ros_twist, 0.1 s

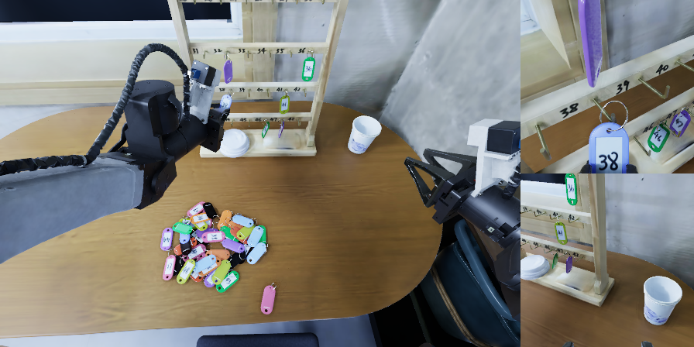R 302 -262 220, 89 42 -18, 42 -91 -1, 38. L 463 71 179, 84 -45 -30, -49 -87 -7, 21. Camera 55 3 548, 56 -2 -83, -2 -100 1

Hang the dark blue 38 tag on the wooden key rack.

right_twist: {linear: {x: 0.000, y: 0.000, z: 0.000}, angular: {x: 0.00, y: 0.00, z: 0.00}}
right_gripper: {position: 0.039}
left_twist: {linear: {x: 0.000, y: 0.000, z: 0.000}, angular: {x: 0.00, y: 0.00, z: 0.00}}
left_gripper: {position: 0.016}
